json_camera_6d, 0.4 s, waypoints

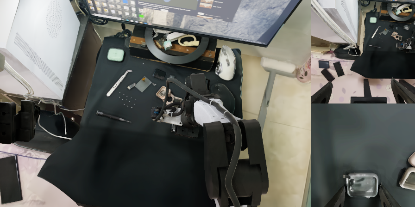R 81 69 953, -22 25 94, 14 -95 29, 50. L -262 11 530, 5 -19 98, 100 9 -3, 92. Camera 949, 0 -28 -96
{"right": {"position": [0.081, 0.069, 0.953], "rotation": [-0.967, -0.191, -0.170, 0.137, -0.949, 0.286], "gripper": 0.050}, "left": {"position": [-0.262, 0.011, 0.530], "rotation": [0.083, -0.978, -0.190, 0.995, 0.091, -0.030], "gripper": 0.092}}

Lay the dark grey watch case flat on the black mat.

{"right": {"position": [0.073, 0.019, 0.913], "rotation": [-0.957, -0.230, -0.176, 0.199, -0.964, 0.176], "gripper": 0.060}, "left": {"position": [-0.262, 0.010, 0.530], "rotation": [0.083, -0.978, -0.191, 0.995, 0.091, -0.030], "gripper": 0.092}}
